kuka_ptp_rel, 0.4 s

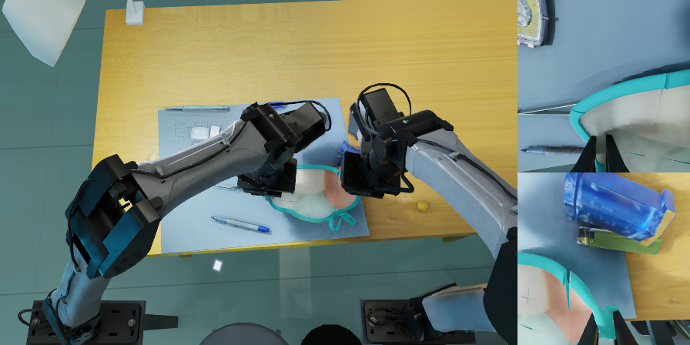R joints 20 89 60 -58 -5 27, 244 -200 63, -1 10 -99, -12 -99 -10, 14. L joints -52 125 102 -67 5 -46, 245 -30 46, -6 -5 -100, -12 -99 5, 9. Camera 2 0 839, 33 -1 -94, 0 -100 1

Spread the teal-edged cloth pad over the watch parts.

R: PTP_REL {A1 5.43, A2 8.06, A3 8.74, A4 -0.33, A5 0.43, A6 7.07}
R: GRIP(10.6)
L: PTP_REL {A1 6.85, A2 -1.88, A3 -2.77, A4 0.31, A5 0.62, A6 8.84}
L: GRIP(6.4)
